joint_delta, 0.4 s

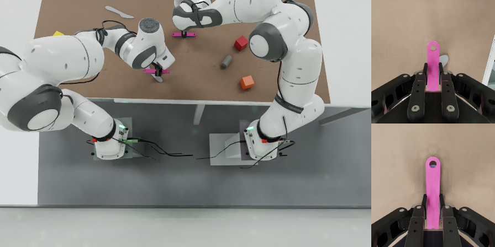R joints 26 32 15 -98 -10 128 135, 520 18 19, 0 -1 -100, -100 -1 0, 21. L joints -36 -20 -14 -157 -5 139 48, 273 135 67, 1 1 -100, -100 0 -1, 21. Camera -216 12 1028, 22 -1 -97, 1 -100 1

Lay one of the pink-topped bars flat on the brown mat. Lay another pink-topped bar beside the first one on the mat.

R503510499519500491503479 L500505501503493498504479
